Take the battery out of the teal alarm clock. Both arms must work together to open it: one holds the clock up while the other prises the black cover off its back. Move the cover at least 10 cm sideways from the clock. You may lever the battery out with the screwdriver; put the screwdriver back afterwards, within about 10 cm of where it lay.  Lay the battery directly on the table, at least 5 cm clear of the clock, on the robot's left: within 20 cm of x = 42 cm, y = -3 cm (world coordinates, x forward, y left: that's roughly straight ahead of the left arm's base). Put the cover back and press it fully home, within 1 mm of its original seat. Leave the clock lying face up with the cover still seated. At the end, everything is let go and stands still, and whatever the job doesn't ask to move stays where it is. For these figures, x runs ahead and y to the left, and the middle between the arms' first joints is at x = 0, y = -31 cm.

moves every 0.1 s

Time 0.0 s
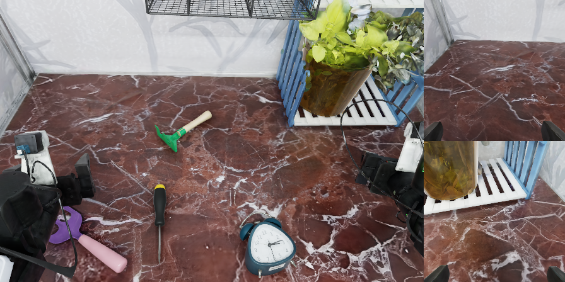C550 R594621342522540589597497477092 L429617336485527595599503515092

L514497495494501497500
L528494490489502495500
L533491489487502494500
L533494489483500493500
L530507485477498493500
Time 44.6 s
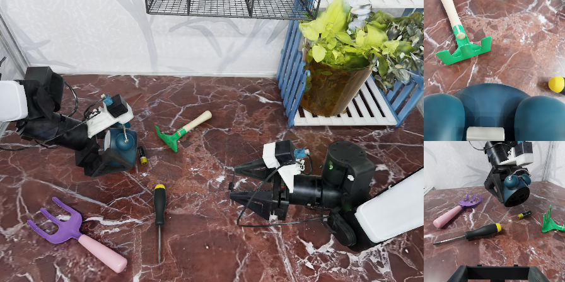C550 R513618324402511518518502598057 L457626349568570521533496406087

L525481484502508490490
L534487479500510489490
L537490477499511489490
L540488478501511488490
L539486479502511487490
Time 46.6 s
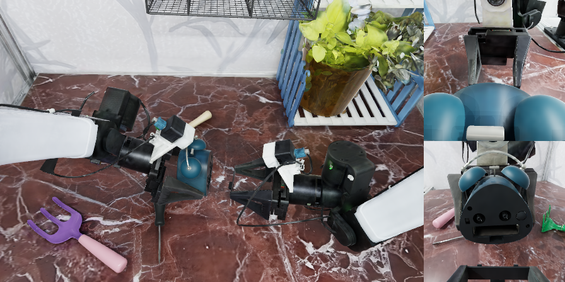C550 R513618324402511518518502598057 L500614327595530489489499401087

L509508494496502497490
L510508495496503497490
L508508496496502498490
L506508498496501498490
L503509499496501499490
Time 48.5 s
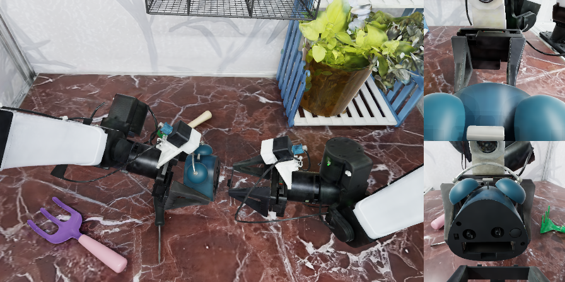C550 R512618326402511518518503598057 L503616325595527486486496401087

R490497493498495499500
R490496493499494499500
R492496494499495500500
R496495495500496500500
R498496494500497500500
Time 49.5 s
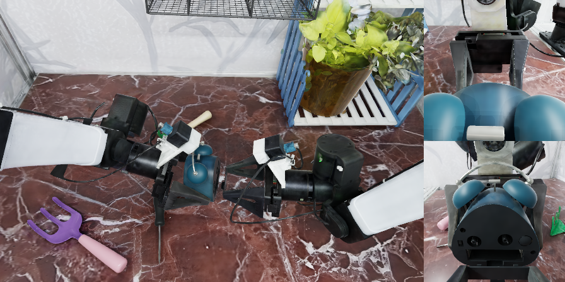C550 R510618324402513513513505599057 L503616325595527486486496401087

R499496498
R500496499
R500497500
hold
hold
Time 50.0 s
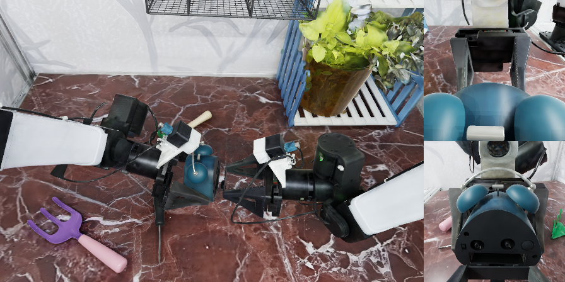C550 R509617324401512512512504599057 L503616325595527486486496401087

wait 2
R498501500
R495501500
R493501501
R491501502
R492502505
R491503505
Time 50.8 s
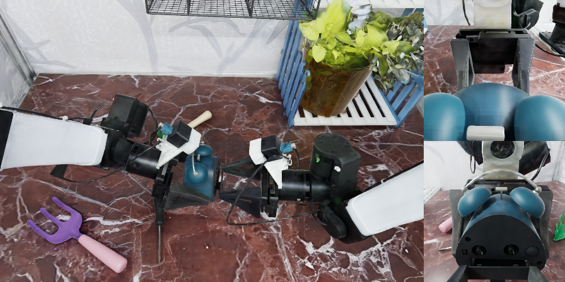C550 R508617323401512512512504599057 L503616325595527486486495401087

R489502504
R488502504
R489502503
R492502502
R494501501
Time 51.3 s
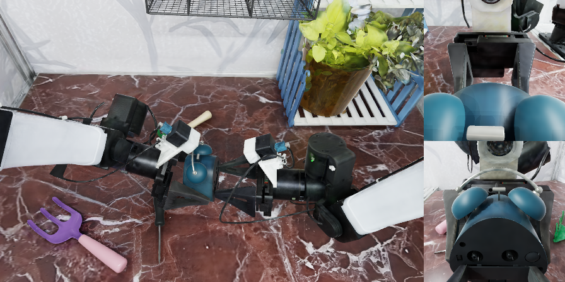C550 R506617324402513513513504599057 L503616325595526485486495401087

R495501501
R495501501
R495501501
R496501500
R497500499 L502500499
R497500499 L502499498
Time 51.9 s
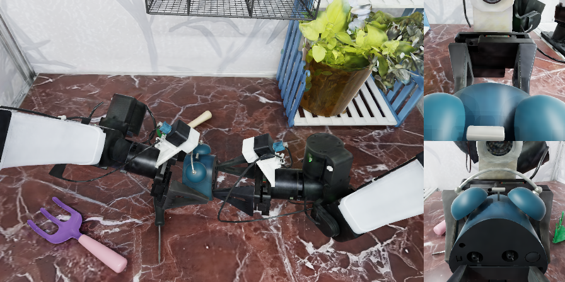C550 R505617325402512513514504599057 L502617326595528487488495401087

R498499499 L502499498
R498499499 L502499498
R498499499 L502499498
R498499499 L502499498
R498499499 L502499498
R498499499 L502499498
R499499499 L502499498
R499499499 L502499498
R498499498 L502499498
R498499498500499500514 L502499498
R499499499500499500511 L502499498
R499499499501500500505 L503498497
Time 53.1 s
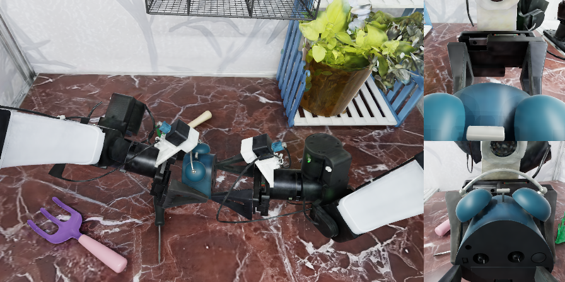C550 R505617324402512512513505599068 L502617327595528488489496401087

L503498495500503498490
L503498495499503498490
L503498495499502498490
L503497495499502498490
R504499499 L503497495499502498490
R507499499 L503498495498502498490
R509499498 L503498495498502498490
R512499498 L503498495
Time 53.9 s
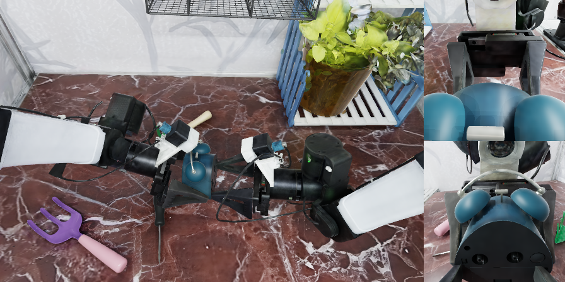C550 R505617325402512513513505599067 L502617327595528488488497401087

R515499497 L503498495
R516498498 L502498496
R515498499 L500497497
R512498500 L498497499
R511499501 L498499500
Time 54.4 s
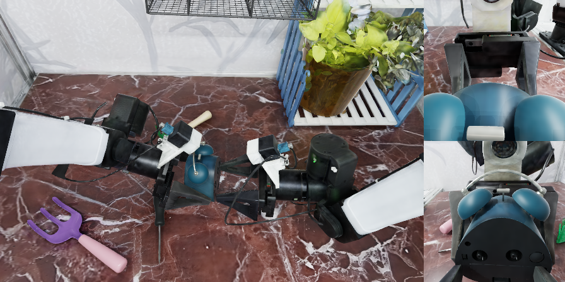C550 R507617323401511510511504599067 L503617325595527485486496401087

R510500502 L497500501
R510500502 L497500501
R510501502 L497501501
R509501503 L497502502
R507503503 L497503503500498502490
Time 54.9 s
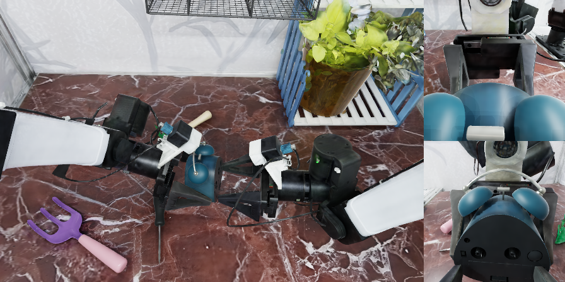C550 R507616323401511511511503599067 L504615324596524483484495401087

R506503503 L496504504501497503490
R504503501 L496505505501497503490
R502502501 L496504505501497503490
L496504505501497503490
L497504504501498503490
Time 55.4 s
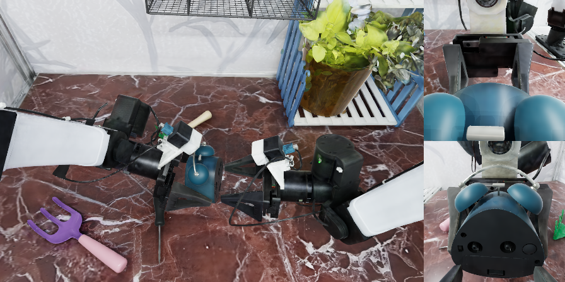C550 R509617323401512512512504599067 L504616324595525483484495401087

L498503503501498503490
L498502503
L498500502
L499499501
L499498501
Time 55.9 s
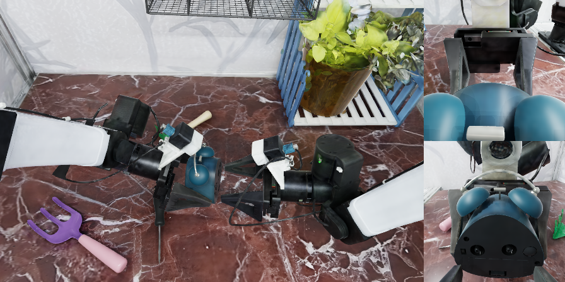C550 R509617323401512512512504599067 L504617325595527485486495401087

L499498501
L499498501
L499497501
L500497500
L501497500
